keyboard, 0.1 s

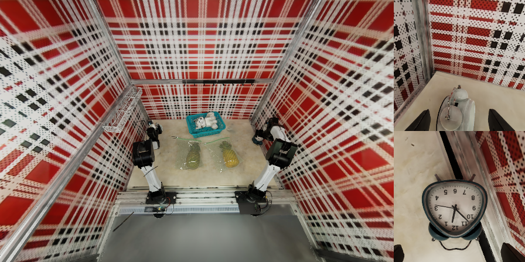R 565 773 576, 15 92 36, 94 -1 -35, 94. L -376 736 673, -25 15 96, 96 -9 26, 62. Camera 883, 0 77 64, 100 0 0

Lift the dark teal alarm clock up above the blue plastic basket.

-
